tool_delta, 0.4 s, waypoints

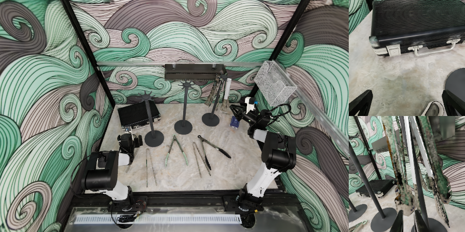R 360 634 614, -71 -7 70, 67 23 70, 15. L -284 823 506, -16 51 85, 98 1 18, 94. Camera 887, 0 76 65, 100 0 0

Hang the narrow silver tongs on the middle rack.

R442459497480469506499 L500500500
